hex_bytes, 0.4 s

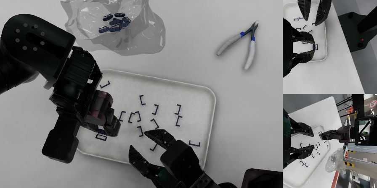R -58 785 207, -60 50 63, 72 0 69, 37. L -146 815 245, 3 100 -6, -95 5 31, 27. Camera 852, -7 92 37, 100 7 0

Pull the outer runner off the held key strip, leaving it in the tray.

8167F78588008008009C57B479A7C68928D14B3D40
